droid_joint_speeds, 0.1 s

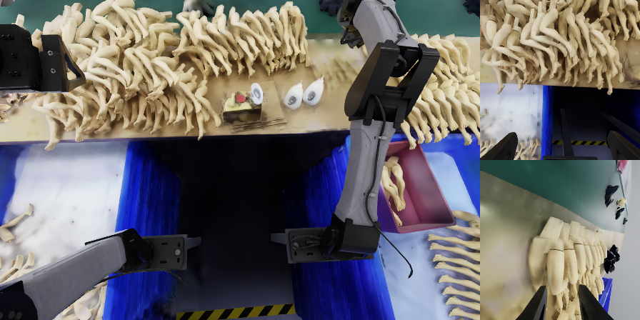R joints -9 153 141 -41 44 -40, 597 -444 85, 30 -75 -58, 12 -58 81, 33. L joints 13 77 99 -85 6 10, 272 278 304, 44 1 -90, 3 -100 0, 92. Camera 39 2 571, 32 -3 -95, -5 -100 2

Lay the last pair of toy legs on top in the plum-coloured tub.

[-0.06, 0.33, 0.30, 0.08, -0.04, -0.08, 0.63, 0.00, 0.00, 0.00, 0.00, 0.00, 0.00, 0.00]
